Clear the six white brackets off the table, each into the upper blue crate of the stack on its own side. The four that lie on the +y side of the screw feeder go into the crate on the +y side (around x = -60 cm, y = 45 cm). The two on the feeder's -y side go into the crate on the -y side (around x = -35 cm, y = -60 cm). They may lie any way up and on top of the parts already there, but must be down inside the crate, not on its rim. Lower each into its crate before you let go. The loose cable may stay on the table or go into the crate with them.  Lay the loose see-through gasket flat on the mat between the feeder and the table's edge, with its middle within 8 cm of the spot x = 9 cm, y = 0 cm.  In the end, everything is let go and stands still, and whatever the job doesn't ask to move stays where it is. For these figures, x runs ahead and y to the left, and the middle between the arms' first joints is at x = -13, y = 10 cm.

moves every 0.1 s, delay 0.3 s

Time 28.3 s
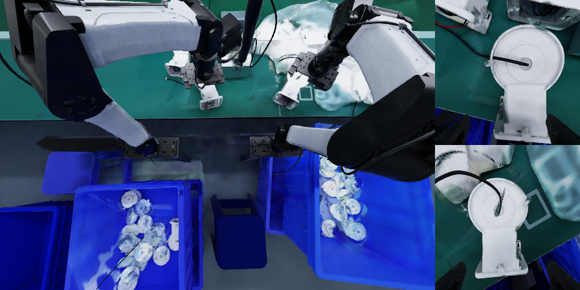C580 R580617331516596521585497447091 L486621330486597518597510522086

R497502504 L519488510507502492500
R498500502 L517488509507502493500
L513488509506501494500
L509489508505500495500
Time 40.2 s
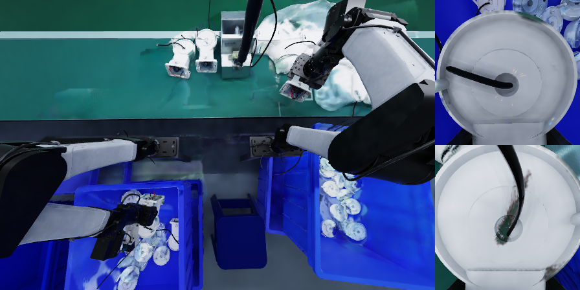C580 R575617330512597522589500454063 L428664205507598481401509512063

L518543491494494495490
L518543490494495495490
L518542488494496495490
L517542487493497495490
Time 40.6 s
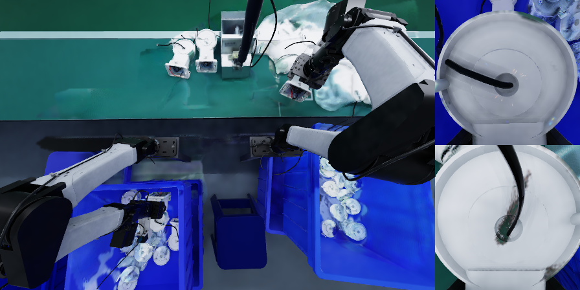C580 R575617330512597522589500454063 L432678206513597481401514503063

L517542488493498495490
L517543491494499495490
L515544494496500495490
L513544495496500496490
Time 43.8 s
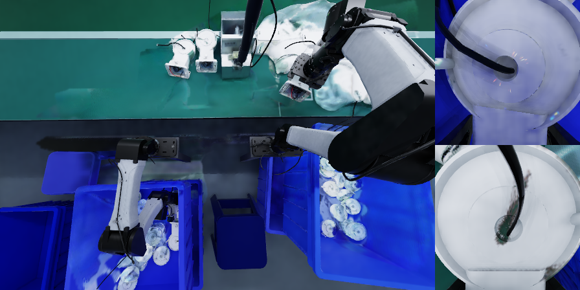C580 R576617331512597522589500454063 L442733204524594476403524496077

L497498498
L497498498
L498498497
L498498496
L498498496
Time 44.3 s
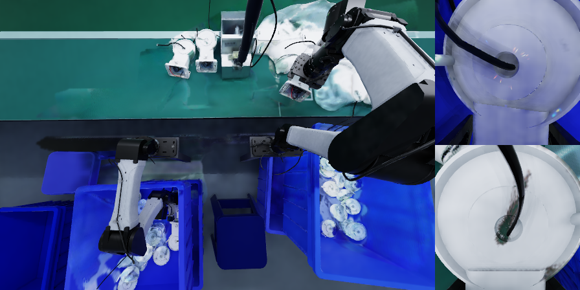C580 R576617331512597522589500454063 L442733204524594476403524496077

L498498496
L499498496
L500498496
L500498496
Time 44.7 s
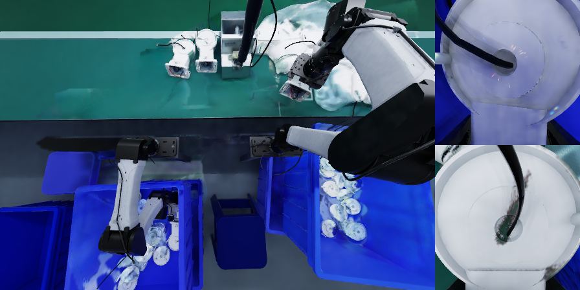C580 R576617331512597522589500454063 L442733205523594477403523496077

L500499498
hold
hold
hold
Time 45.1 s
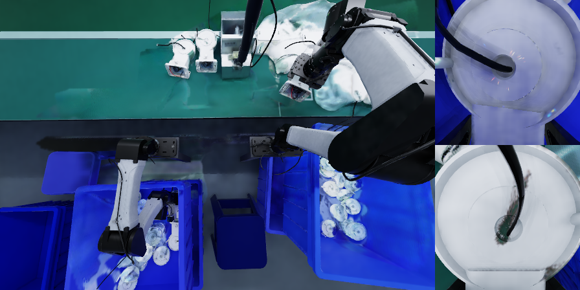C580 R576617331512597522589500454063 L442733204523594476403522496077

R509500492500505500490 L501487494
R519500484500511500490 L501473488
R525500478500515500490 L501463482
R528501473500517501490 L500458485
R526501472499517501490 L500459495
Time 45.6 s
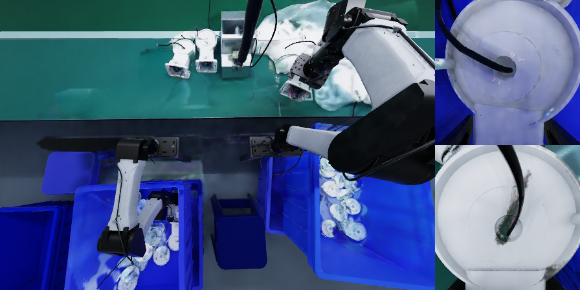C580 R576617330512597522588500452063 L442731203523594476403522496077

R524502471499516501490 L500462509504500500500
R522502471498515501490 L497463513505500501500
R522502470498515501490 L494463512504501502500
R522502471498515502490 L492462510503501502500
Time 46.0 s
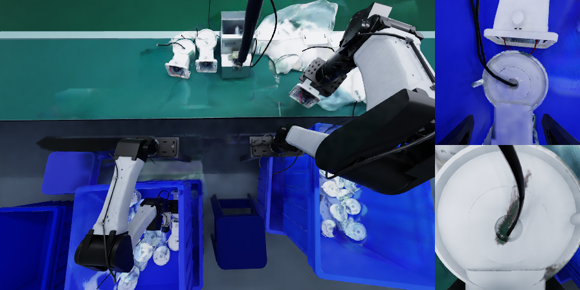C580 R587617324517596521577500436063 L441716196522593472403522495077

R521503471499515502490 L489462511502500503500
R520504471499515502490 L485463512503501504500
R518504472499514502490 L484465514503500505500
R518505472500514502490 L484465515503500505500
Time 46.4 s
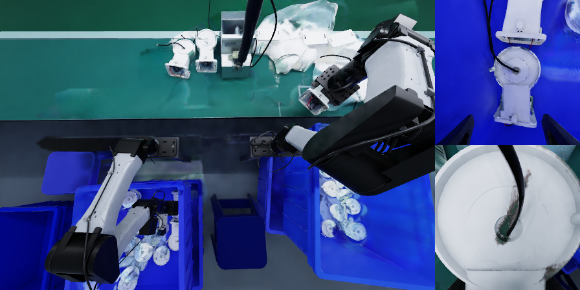C580 R596617316521596516563500422063 L441702199521594474402521497077

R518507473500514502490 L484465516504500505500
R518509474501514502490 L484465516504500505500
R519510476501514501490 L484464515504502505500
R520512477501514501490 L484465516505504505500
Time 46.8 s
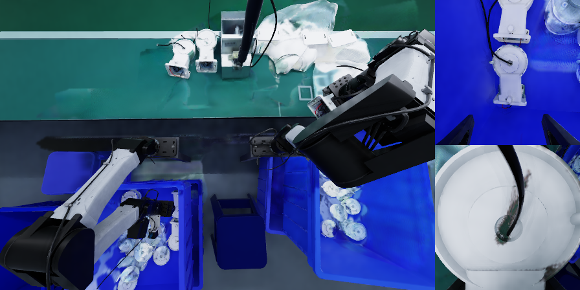C580 R604618307523597511546499411063 L436689202517595473401517499077

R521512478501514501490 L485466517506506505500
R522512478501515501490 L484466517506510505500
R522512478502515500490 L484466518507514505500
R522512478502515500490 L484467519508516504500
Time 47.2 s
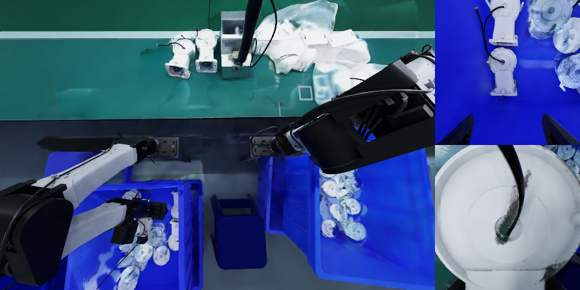C580 R611620298524597506529499404063 L431674203511595471401512502077

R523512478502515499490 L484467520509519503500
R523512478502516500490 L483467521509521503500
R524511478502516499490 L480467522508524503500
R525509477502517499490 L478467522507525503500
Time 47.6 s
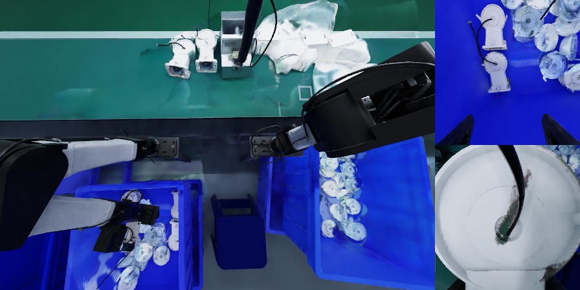C580 R618624290524597501512498401063 L427661204503595469401507513077

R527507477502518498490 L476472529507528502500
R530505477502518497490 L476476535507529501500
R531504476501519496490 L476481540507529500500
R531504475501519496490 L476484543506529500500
